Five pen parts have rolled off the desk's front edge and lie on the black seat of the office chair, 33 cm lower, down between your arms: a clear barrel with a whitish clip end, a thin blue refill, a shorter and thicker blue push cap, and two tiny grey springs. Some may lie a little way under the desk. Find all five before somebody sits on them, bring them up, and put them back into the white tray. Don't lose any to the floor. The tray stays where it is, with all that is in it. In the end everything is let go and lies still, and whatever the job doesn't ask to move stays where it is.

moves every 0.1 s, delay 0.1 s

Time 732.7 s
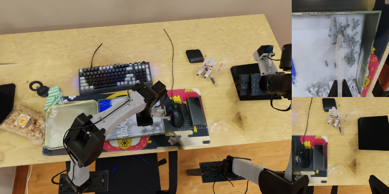C567 R587650329497588547600499508094 L492709311498599488512489401009

L494506526
L495508521498501499500
L496508516
L497510518498500499500
L496510519
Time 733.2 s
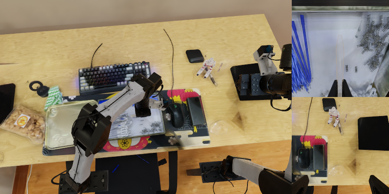C567 R587650329497588547600499508094 L490715320497599486513486402009

L498504515
L499503511
L501502509
L501504510
L500506510
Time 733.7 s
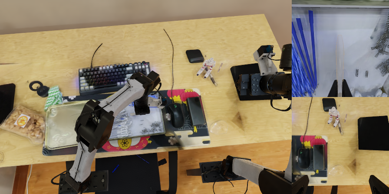C567 R587650329497588547600499508094 L489719323497599485514485402009

L499504510
L499503509
L499504508
L499503507
L499503505
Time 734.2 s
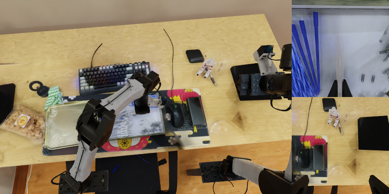C567 R587650329497588547600499508094 L489721325498599485514486402009

L498502504
L497500504
L497500503
L497500503
L497500503
L497500503
L497500503
L497500503
L499499502
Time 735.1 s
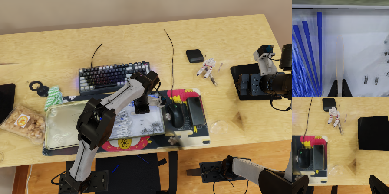C567 R587650329497588547600499508094 L489722326498599485514486402009

hold
hold
hold
hold
L500499500500499500515
L499499500499499500515
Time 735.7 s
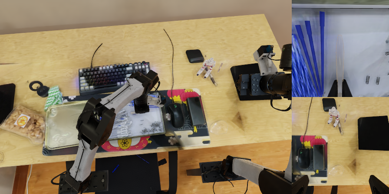C567 R587650329497588547600499508094 L489722326499599485513485402011

L499499500500499500510
L499500502
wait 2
L500491499501500500500
L501483496501501500500
L505473482500506500500
L510464468500511499500
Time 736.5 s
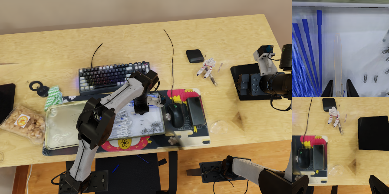C567 R587650329497588547600499508094 L489721326499599483514483402022

L512462458500514497500
L515464450500516496500
L512472449499516497500
L509480451499515497500
L508485451499515496500
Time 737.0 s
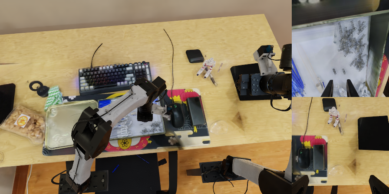C567 R587650329497588547600499508094 L494712312498599483497483401022

L508485452499514495500
L512486453501515492500
L513489454501515491500
L513492455501514491500
L513498456501514491500
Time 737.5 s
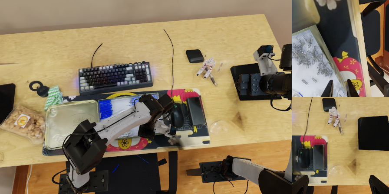C567 R587650329497588547600499508094 L497710294497598482478481404022

L513504457501514490500
L512507458501514490500
L512512460501514490500
L513515462501514490500
L512517464501514490500
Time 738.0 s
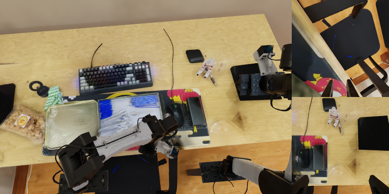C567 R587650329497588547600499508094 L500715277499598481461482410022

L511520465500514490500
L511521467500513489500
L511521468499513489500
L511524469499513489500
L511526469498513489500
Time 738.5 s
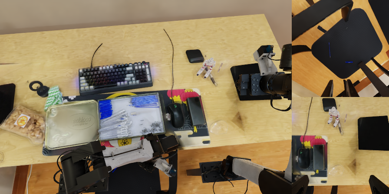C567 R587650329497588547600499508094 L500726264500598480445484418022

L509529470498512490500
L507534470497512491500
L506536471496512491500
L506536472496512491500
L505536473496512491500
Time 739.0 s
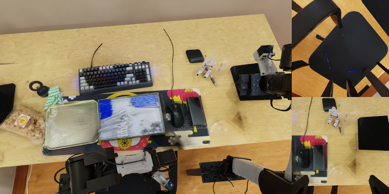C567 R587650329497588547600499508094 L501739253504597477433486427022

L505537473497512490500
L504536474497512490500
L502537476497512491500
L503537478496512491500
L502537480496511491500
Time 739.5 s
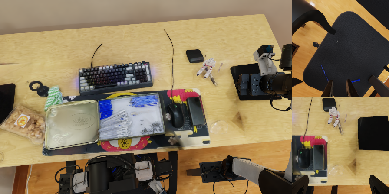C567 R587650329497588547600499508094 L499755245504596474423486437022

L500538481496512490500
L500538481496512490500
L500537482495512490500
L502538484493512489500
L504538485492512487500
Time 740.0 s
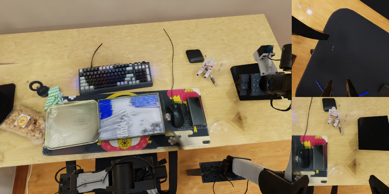C567 R587650329497588547600499508094 L495772240505595470416488448022

L507536487491512487500
L513535490489511484500
L518532492487510482500
L518527495488508483500
L515521495489507485500
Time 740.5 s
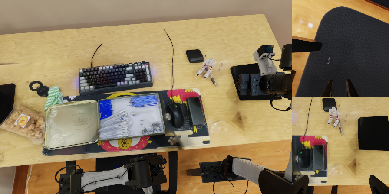C567 R587650329497588547600499508094 L495789237511591459409493459022

L512515494491507487500
L510512494493506489500
L506510494494504492500
L503505494495503494500
L502503495496502496500
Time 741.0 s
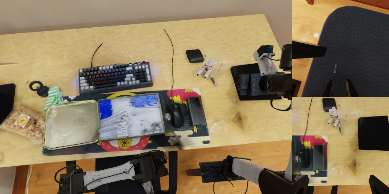C567 R587650329497588547600499508094 L498798237519586452407501464022

L501503496496502497500
L501505496496502497500
L499505496496501498500
L497505495497501498500
L497504495497501499500
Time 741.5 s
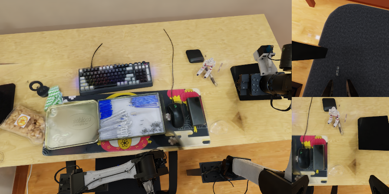C567 R587650329497588547600499508094 L499801237521585451406502465022

L499502495497501499500
L499499495497501499500
L498498495497501499500
L496497495
L496497495
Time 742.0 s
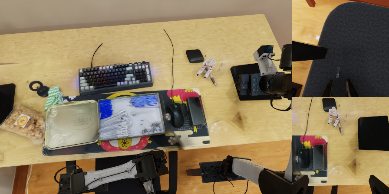C567 R587650329497588547600499508094 L500802237521584451406503465022

L496497495
L496497495
L496497495
L498498496
L499499498
L498499498
L498500499
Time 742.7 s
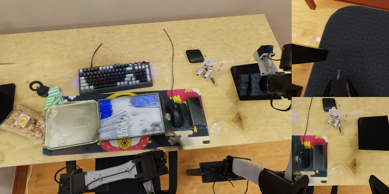C567 R587650329497588547600499508094 L500801236522583449406504466022

L497500499
L497500499
L497500499
L497500499
L497500499
L497500499
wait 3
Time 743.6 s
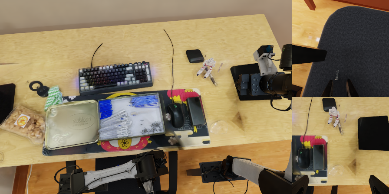C567 R587650329497588547600499508094 L500801236522583449406503466022

hold
L502501499499500498515
L504503497497499497515
L506506497496499496508
L508508497495499495500
L510507498496499495500
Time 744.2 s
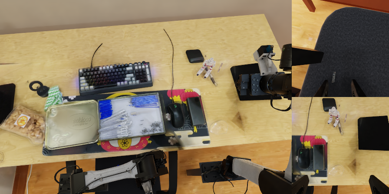C567 R587650329497588547600499508094 L498803235523581446406504466037

L512506500497498495500
L510505500498499497500
L507505501
L505506502
L503507503
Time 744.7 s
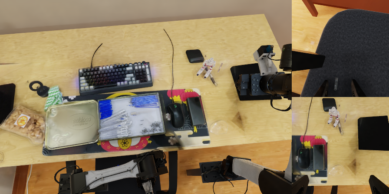C567 R587650329497588547600499508094 L500805234526578443406506466037

L503507504
L502507505503498501500
L501507505504498501500
L501507505504498501500
L501507505504498501500
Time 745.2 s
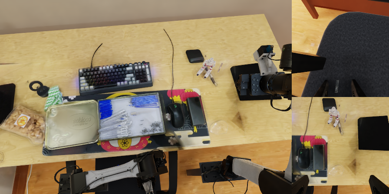C567 R587650329497588547600499508094 L501805233527576441406506465037

L501507505504499501500
L501507505504499500500
L501507505504499500500
L501507505504499500500
L501507505504499501500
L501507506504499501500
L501507506504499501500
L501507506504499501500
L501507505504499501495
L501507505504499501495
L502506506504499500492
L503506506505499500492
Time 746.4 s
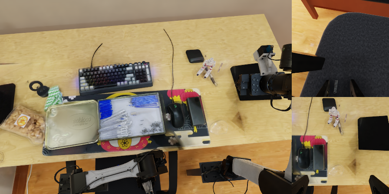C567 R587650329497588547600499508094 L500805233527576440407505465032

L504506506505499500492
L505505506505499499492
L505505507505499499492
L505505507505499499492
L505505507506499499492
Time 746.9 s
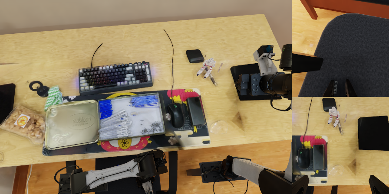C567 R587650329497588547600499508094 L500805233526575440407504465018

L505506507506499499493
L503506506505499500495
L502506506505499500495
L501505506505499501495
L500505506505499501500
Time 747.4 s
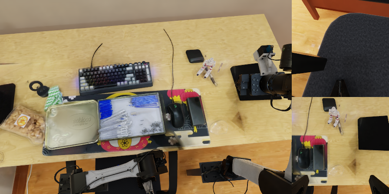C567 R587650329497588547600499508094 L501805233528575440407507465004

L499506505505499502500
L499505505505499502500
L499506506505499502500
L499506506505499502506
L499506506505499502500
L499505506505499502500
L499505506505499502500
L499505506505499502500
L499506506505499502500
L499506506505499502500
L499505506504499502500
L499505506504499502500
L500505506505499501500
L500505505505499501500
L500505505504499501500
L499505506504499502500
L500499505505499502500
L501492504505499502500
L494479504507499505500
L489467505508498507500
L478455504509497511500
L472449503509497512500
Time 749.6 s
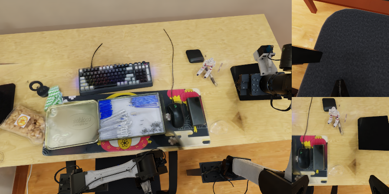C567 R587650329497588547600499508094 L497801235524581446407503463004

L472443507511495514500
L473439510512493515500
L489435513512491513500
L501433515512489510500
L509433516510487509500
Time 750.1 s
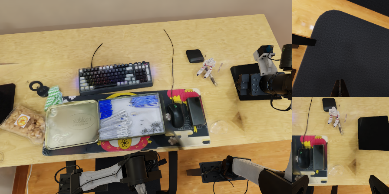C567 R587650329497588547600499508094 L487778238513591460410494457004

L508433516509485509500
L503434516507484510500
L499435517506483511500
L496436522506481511500
L496435526506479511500
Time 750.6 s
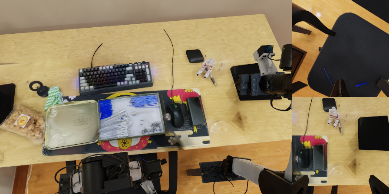C567 R587650329497588547600499508094 L494752246515595474419497442004

L493436533506477510500
L491437536506476509500
L490440539505475507500
L490442540504474504500
L491445542503474501500
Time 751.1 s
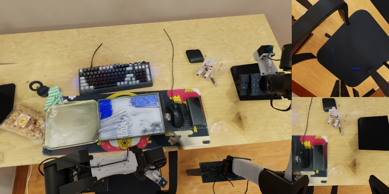C567 R587650329497588547600499508094 L496729261515598487439499421004

L492447543503474498500
L493452544502474496500
L494455545503475494500
L494462544503476494500
L496468543503478493500
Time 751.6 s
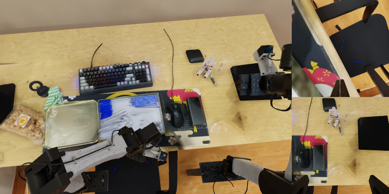C567 R587650329497588547600499508094 L492713280518598498469504405004

L498474533503483493500
L498480534503483492500
L499485537503483492500
L501486536503484491500
L504493540503484491500
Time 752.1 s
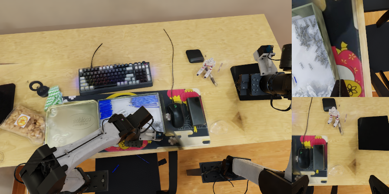C567 R587650329497588547600499508094 L488709294521598505493506400004

L505501540503483491500
L505503539502484491500
L506505535503485491500
L507505530503488491500
L508505525503490491500
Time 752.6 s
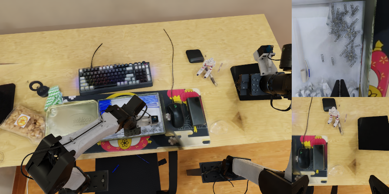C567 R587650329497588547600499508094 L485714306522597510514507401004

L506506521502492492500
L506502514502494493500
L506502509501496494500
L506502506501497494500
L505503506500497494500
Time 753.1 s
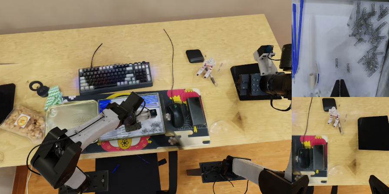C567 R587650329497588547600499508094 L484718312524596514522509403004

L504504505500497495500
L505501505500498495500
L506501503501499494500
L505502503501499494500
L505501502501499495500
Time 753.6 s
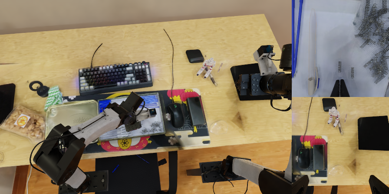C567 R587650329497588547600499508094 L484721314524596514524508403004

L505499502500499495500
L506498502501499495500
L505498502501499495500
L505499502501499496500
L505498502500499496500
L505498502501499496500
L505498502501499496500
L505498502501499496500
L505498502501499496500
L505498502501499496500
L505499502501500496500
L505498502501500496500
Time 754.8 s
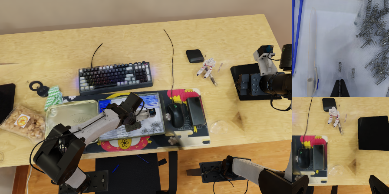C567 R587650329497588547600499508094 L484721314525596514525508404004

L505498502501500497500
L505498501501500497500
L504499501501500497500
L504499501501500497500
L504499501
L504498501501501497515
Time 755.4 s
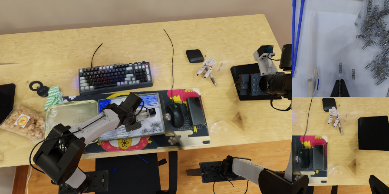C567 R587650329497588547600499508094 L484721314526595515526508404004

L504498501501501497515
L504498501500501498510
L503497500
L503497499
L503497499
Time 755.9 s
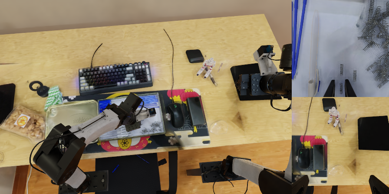C567 R587650329497588547600499508094 L484722314527595516526509404017

L503489497
L504480495
L507468483499499501500
L509455472499497503500
L512454463501496504500
L511460459501495505500
L504472459500493506500
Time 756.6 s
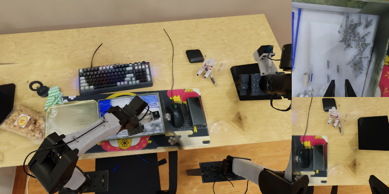C567 R587650329497588547600499508094 L488713306524596515526508404017

L500483458499492508500
L500487459500492508500
L500490460501493507500
L498496460501492507500
L496501460501492507500
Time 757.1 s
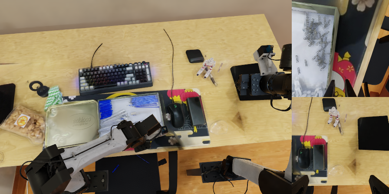C567 R587650329497588547600499508094 L493711289515598513529508404017

L494505461501492507500
L493509463502492507500
L494514465503491508500
L493517467503492508500
L493523469504492508500
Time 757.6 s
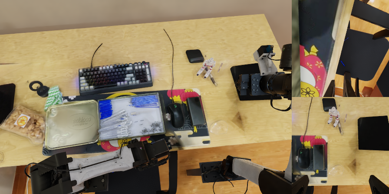C567 R587650329497588547600499508094 L494716272506599513532510406017

L492526472505491507500
L494526476506491506500
L495529480506491505500
L495531484507490504500
L495532486508491503500
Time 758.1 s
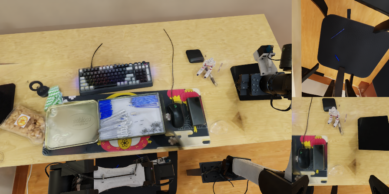C567 R587650329497588547600499508094 L492729260494599515537516409017

L494534491508490502500
L493535495508490501500
L493535498508490501500
L494536500508490501500
L494536502508489500500
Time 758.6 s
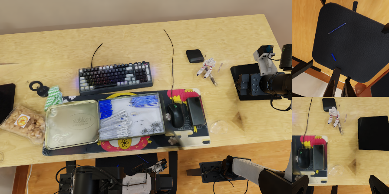C567 R587650329497588547600499508094 L488745255486597520545524414017

L494535504508489500500
L493536506508489500500
L494536507508490500500
L495535508508490500500
L497536510508490499500
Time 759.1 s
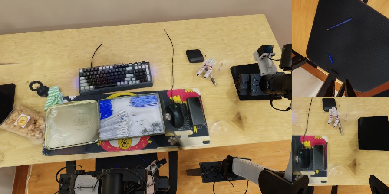C567 R587650329497588547600499508094 L483762256479595523555531423017

L501536512508489498500
L503535513508489498500
L502535514507489498500
L499536517507488498500
L496535518507488498500
